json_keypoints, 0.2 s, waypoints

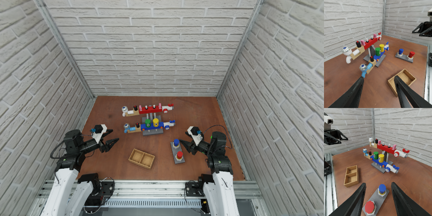R 208 -193 225, 61 73 -29, 77 -64 -1, 53. L 217 196 228, 63 -72 -28, -76 -65 -1, 63. Camera -140 -73 889, 64 1 -77, 1 -100 0
{"right": {"points": [134.6, -280.8, 260.3, 180.2, -169.2, 225.7, 235.9, -216.0, 224.6]}, "left": {"points": [141.0, 283.4, 261.9, 185.2, 169.4, 227.7, 247.9, 223.6, 228.5]}}

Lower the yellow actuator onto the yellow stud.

{"right": {"points": [135.0, -281.4, 260.2, 183.7, -170.7, 227.2, 238.4, -218.5, 227.3]}, "left": {"points": [140.8, 283.2, 262.4, 184.1, 168.7, 228.2, 247.8, 223.5, 228.6]}}
